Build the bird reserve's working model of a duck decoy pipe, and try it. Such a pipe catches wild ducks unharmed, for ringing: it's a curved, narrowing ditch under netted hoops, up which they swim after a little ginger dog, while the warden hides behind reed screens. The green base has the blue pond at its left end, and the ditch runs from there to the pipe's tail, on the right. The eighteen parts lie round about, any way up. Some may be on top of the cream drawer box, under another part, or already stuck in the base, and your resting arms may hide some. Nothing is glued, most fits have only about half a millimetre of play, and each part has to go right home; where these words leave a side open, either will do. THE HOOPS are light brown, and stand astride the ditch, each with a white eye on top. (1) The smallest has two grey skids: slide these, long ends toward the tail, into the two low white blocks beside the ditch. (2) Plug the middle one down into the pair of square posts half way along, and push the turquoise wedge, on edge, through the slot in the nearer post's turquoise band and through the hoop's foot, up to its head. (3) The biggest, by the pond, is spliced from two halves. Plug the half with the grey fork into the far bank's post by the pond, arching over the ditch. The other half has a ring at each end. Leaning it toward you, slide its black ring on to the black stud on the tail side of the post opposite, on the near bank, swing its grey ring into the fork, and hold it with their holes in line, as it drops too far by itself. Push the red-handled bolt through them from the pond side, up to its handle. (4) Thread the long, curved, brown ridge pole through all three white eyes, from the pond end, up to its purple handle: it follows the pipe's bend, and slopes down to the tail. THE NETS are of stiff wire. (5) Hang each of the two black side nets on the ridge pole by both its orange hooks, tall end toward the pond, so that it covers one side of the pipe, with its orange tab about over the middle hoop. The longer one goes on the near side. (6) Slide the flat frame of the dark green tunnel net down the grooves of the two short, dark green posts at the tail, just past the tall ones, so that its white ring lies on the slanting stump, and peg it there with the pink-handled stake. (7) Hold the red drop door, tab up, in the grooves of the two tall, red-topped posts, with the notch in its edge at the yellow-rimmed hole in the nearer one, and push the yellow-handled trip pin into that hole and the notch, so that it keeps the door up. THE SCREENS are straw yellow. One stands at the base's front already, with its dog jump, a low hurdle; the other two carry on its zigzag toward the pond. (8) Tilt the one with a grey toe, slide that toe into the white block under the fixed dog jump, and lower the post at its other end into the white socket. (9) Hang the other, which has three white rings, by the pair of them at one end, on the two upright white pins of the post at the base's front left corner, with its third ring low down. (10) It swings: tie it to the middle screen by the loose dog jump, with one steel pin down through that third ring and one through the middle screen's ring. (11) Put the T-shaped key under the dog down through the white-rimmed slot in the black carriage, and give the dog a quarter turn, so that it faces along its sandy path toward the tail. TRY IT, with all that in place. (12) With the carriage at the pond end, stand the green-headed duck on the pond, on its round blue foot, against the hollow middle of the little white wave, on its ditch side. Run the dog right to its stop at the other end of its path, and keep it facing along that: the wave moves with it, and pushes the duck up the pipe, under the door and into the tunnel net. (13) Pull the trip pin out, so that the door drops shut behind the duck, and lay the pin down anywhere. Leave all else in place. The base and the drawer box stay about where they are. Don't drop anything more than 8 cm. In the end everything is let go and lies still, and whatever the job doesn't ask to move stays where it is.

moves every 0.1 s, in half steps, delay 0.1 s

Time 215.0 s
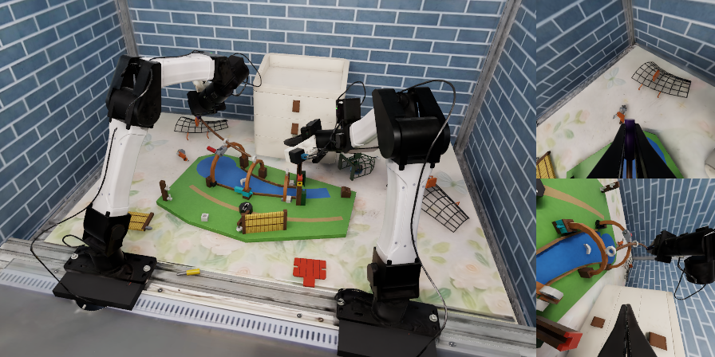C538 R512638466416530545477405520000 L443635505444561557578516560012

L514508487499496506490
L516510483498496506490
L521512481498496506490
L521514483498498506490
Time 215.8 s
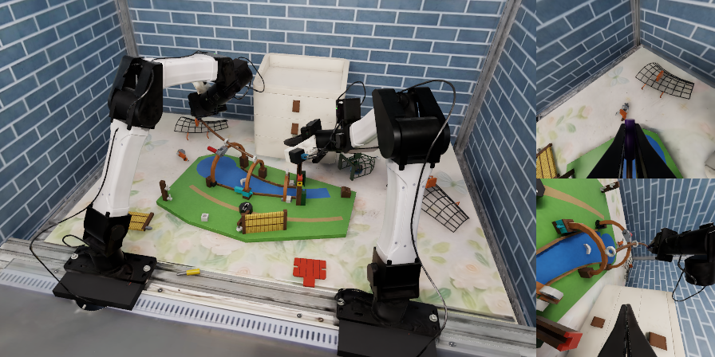C538 R512638466416530545477405520000 L443634502440558555575516564012

L529520478495496502490
L531524479496496500490
L500500500500500500490
L500500500500500500490
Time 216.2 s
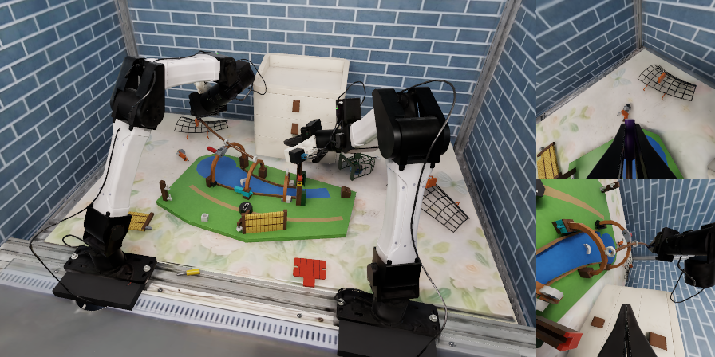C538 R512638466416530545477405520000 L443633502438556555573517566012

L503502499
L506504496
L506504496
L506510502494504499490
L503516508489506500490
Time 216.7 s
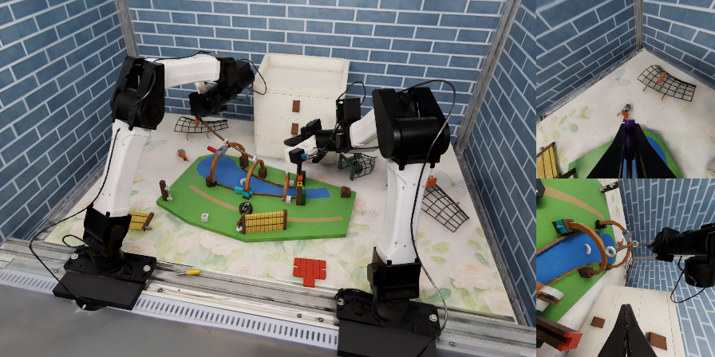C538 R512638466416530545477405520000 L443633502438556555574517566013

L503520512486508498490
L507524514483510499490
L505524518482510501490
L505522519483510504490
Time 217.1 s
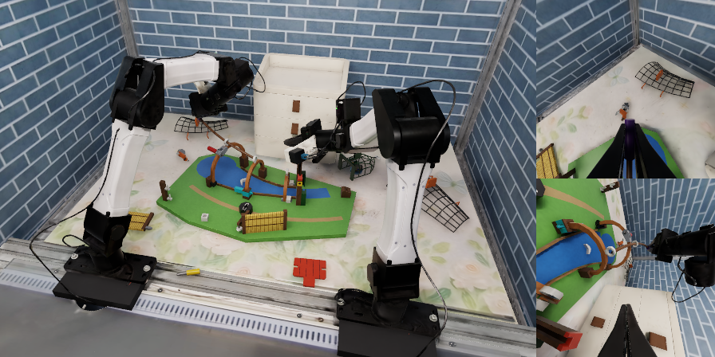C538 R512638466416530545477405520000 L444634503442560555576517562012

L503518519486508503490
L498514519489506504490
L493510521492506503490
L491508520494506504490
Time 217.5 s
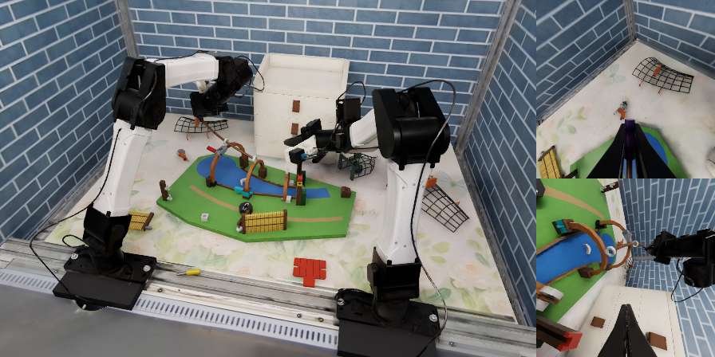C538 R512638466416530545477405520000 L445636505444563554579520558012

L492506518494504504490
L494506515496502505490
L498506510496502505490
L499508508496500505490
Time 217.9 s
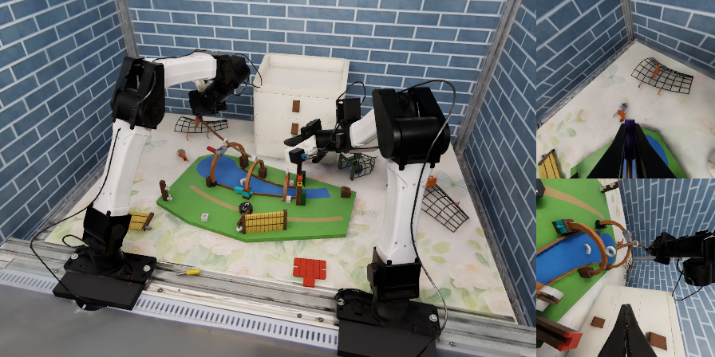C538 R512638466416530545477405520000 L444636506445563554579520557012

L497508507496500505490
L497508507496500505490
L498508506
L496508505
